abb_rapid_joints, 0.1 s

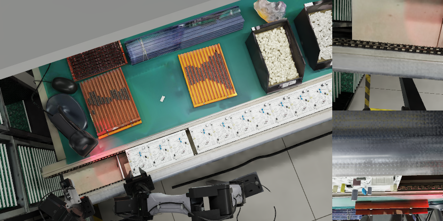R joints 76 110 65 -31 40 -108, 191 107 44, 66 1 -75, 1 100 2, 34. L joints 36 58 42 -65 5 30, 142 320 104, 17 2 -99, 9 -100 0, 30. Camera 149 -5 1337, 18 -6 -98, -33 -94 0
T_ROB_R: MoveAbsJ [76.0,110.2,64.8,-30.5,40.2,-108.1], vmax, fine, tool0;
T_ROB_R: g_MoveTo 34.0;
T_ROB_L: MoveAbsJ [35.5,57.6,41.9,-65.1,5.4,30.2], vmax, fine, tool0;
T_ROB_L: g_MoveTo 30.1;

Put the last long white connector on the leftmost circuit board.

T_ROB_R: MoveAbsJ [66.5,101.8,62.5,-32.1,33.9,-112.8], vmax, fine, tool0;
T_ROB_R: g_MoveTo 41.3;
